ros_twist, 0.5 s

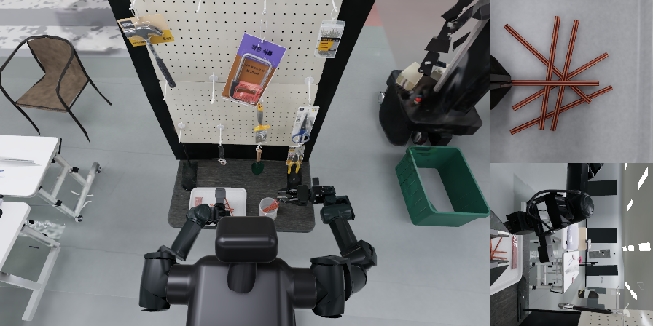R 455 -151 228, 3 100 -9, 100 -3 1, 24. L 420 125 21, 27 2 -96, 4 -100 -1, 3. Camera -160 -28 1394, 56 3 -83, 3 -100 -2

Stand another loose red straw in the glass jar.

right_twist: {linear: {x: 0.000, y: 0.000, z: 0.000}, angular: {x: 0.00, y: 0.00, z: 0.00}}
right_gripper: {position: 0.024}
left_twist: {linear: {x: -0.003, y: -0.069, z: 0.199}, angular: {x: 0.01, y: -0.04, z: -0.12}}
left_gripper: {position: 0.000}
